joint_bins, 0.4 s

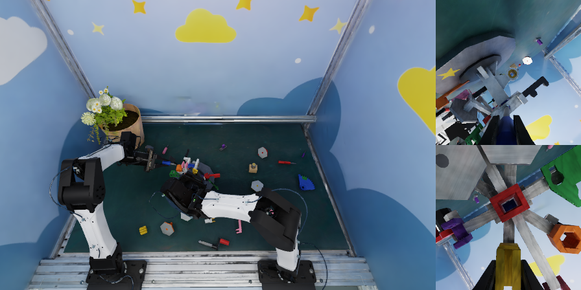R joints 65 107 71 -6 59 -110, 324 39 179, 94 -3 -34, 21 84 50, 22. L joints 2 116 79 -39 60 -67, 409 174 116, 15 -86 -48, 81 -17 56, 17. Camera -122 -54 889, 63 0 -77, 0 -100 0

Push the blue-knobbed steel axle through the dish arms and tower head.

128 127 128 127 128 128 0 123 154 181 49 115 122 0
